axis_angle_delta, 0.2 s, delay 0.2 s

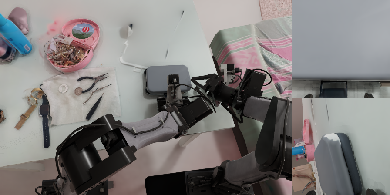R 329 -194 45, 56 70 -44, -25 -36 -90, 55. L 285 -96 27, 67 0 -74, 0 -100 0, 55. Camera 29 1 792, 33 -2 -94, -5 -100 0

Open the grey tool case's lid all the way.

right position: 0.2 0.1 -0.5; rotation: -0.73 -0.43 -0.53 2.0; gripper: 5.5
left position: 0.4 0.4 -0.6; rotation: 0.51 0.40 -0.76 1.3; gripper: 5.5
